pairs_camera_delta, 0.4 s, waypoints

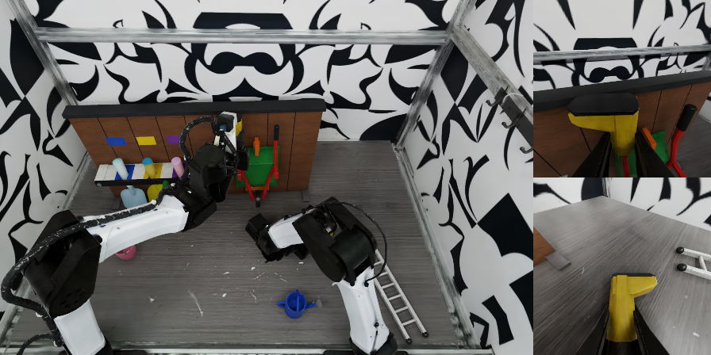R 136 167 971, 67 -10 73, 64 58 -50, 28. L -76 -111 806, 20 -76 62, 98 18 -10, 28. Camera 870, 2 -63 -78

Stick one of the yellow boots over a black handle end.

R: position x=+1 y=+0 z=+0 rotation rx=+0.3 ry=+0.1 rz=+0.0 grip=+26 | L: position x=+0 y=-1 z=-1 rotation rx=+0.4 ry=+0.2 rz=-0.2 grip=+17
